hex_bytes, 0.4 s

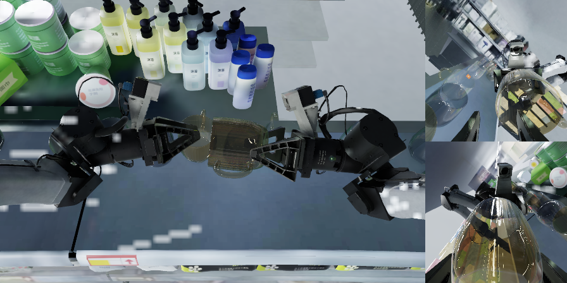R 81 493 267, -100 -4 7, 2 76 65, 86. L -27 509 305, 98 -4 19, 10 -72 -69, 42. Camera 709, 2 87 49, 100 -2 0

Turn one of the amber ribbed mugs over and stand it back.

8027F97FA7F67F780A4387D07F98C27E682979D8A0
